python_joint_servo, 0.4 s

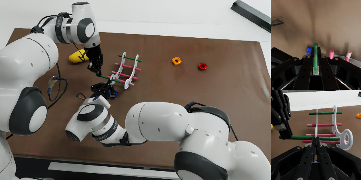R joints 51 42 17 -90 -90 102 128, 512 147 95, 91 -26 -31, -27 -96 1, 4. L joints -28 25 11 -93 -16 99 -88, 555 206 101, -34 -12 -93, 93 -22 -31, 8. Camera 14 -5 929, 48 2 -87, 6 -100 1
right.servo_j([0.889, 0.725, 0.291, -1.570, -1.567, 1.776, 2.233])
right.gripper.move(0.004)
left.servo_j([-0.493, 0.434, 0.200, -1.617, -0.280, 1.720, -1.532])
left.gripper.move(0.008)

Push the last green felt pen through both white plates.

right.gripper.move(0.000)
left.servo_j([-0.509, 0.442, 0.193, -1.607, -0.274, 1.719, -1.560])
left.gripper.move(0.000)
